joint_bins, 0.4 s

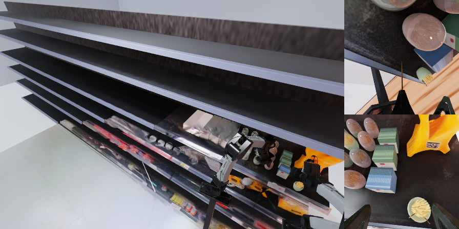R joints 19 58 33 -17 14 17, 300 -191 137, 77 1 -64, -5 -100 -8, 85. L joints -31 102 76 -43 23 -78, 306 -18 109, 7 -51 -86, 65 -63 42, 0. Camera -677 205 1094, 71 39 -59, 48 -88 0

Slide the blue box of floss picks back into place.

91 92 123 93 104 102 238 108 138 142 133 118 109 0
